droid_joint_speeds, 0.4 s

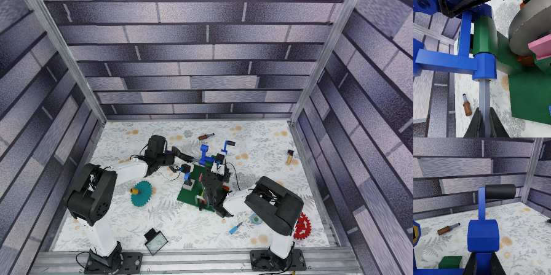R joints 51 104 39 59 69 7, 356 -114 173, 95 -32 -4, -32 -95 -1, 14. L joints -22 106 60 10 42 87, 389 29 126, 30 -84 -45, -60 20 -78, 12. Camera -115 -36 903, 63 -1 -78, -2 -100 0

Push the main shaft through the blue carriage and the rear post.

[0.00, 0.00, 0.00, 0.00, 0.00, 0.00, 1.00, -0.03, 0.00, -0.12, 0.27, -0.02, 0.04, 1.00]
